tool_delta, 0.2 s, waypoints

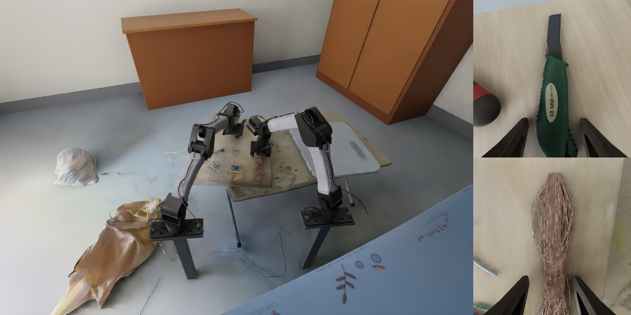R 117 833 903, -7 96 26, 100 8 -5, 53. L 1 836 1117, 26 77 58, 94 -8 -32, 62. Camera 853, 0 68 73, 100 0 0

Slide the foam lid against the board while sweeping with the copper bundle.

R495502494500497500501 L505500492501500500501
